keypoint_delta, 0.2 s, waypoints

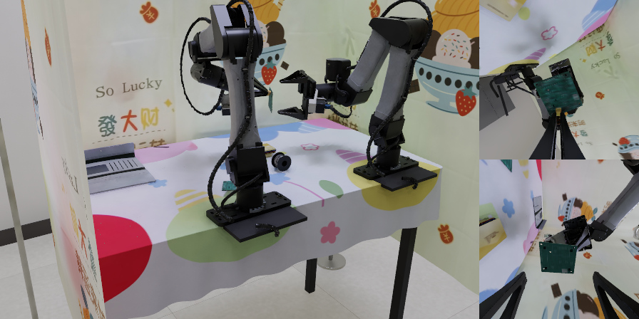R 127 350 1368, -96 2 -29, 2 -99 -12, 93. L 69 327 1337, 90 35 28, -11 -44 89, 7. Camera 523, 0 37 93, 100 0 0

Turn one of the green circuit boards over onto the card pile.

R500500500500504501500495500 L500498501500505493498499505
